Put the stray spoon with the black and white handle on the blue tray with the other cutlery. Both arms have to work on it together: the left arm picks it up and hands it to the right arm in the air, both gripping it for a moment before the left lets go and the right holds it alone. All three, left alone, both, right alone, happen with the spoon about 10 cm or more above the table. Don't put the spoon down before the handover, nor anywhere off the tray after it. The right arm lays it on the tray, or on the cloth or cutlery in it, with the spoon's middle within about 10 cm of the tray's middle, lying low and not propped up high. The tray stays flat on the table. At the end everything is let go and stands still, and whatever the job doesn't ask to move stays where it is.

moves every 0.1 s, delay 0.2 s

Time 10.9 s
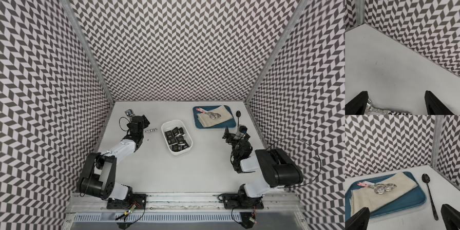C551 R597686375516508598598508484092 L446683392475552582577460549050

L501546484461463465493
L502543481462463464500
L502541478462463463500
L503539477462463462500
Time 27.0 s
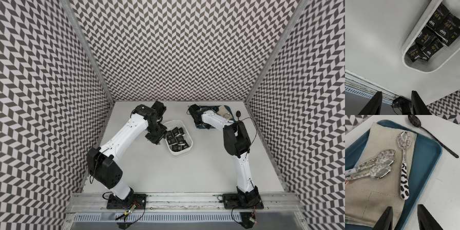C551 R570702399562567541558496419033 L485672344523597501563484576039

R496483498
R496483498
R496484499
R497488499
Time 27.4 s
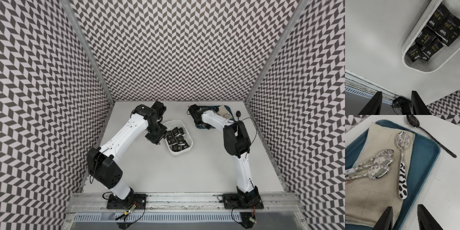C551 R569700399562566542558497419033 L485672344523597501563484576039

R499494500
hold
R501503500
R501503500
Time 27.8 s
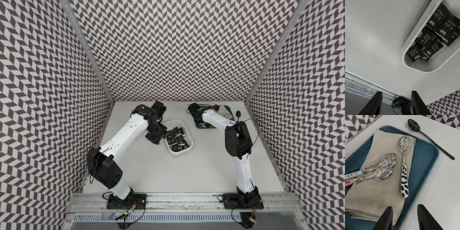C551 R569697399562566543558499419033 L485672344523597501563484576039

R500503500
R500503500
R500503500
R500503500
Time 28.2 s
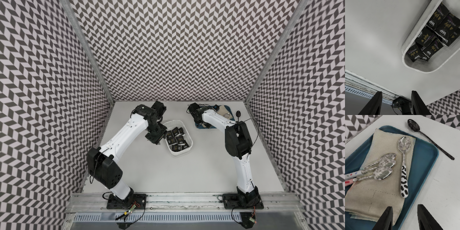C551 R569697399562566543558499419033 L485672344523597501563484576039

R500503500
R500503500
R500503500
R500503500
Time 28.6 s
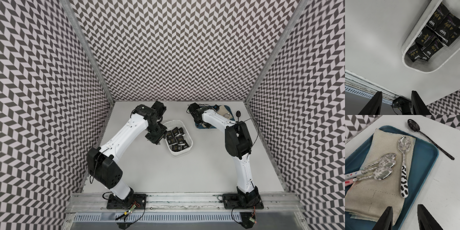C551 R569697399562566543558499419033 L485672344523597501563484576039

R500503500
R500502500
R500502500
R500502500
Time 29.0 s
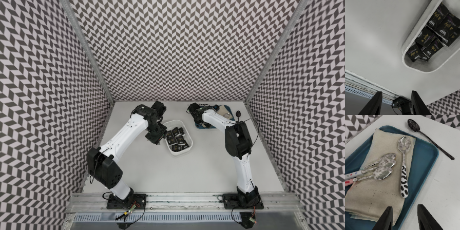C551 R569697399562566543558499419033 L485672344523597501563484576039

R500502500
R500502500
R500502500
R500502500
R500502500
done
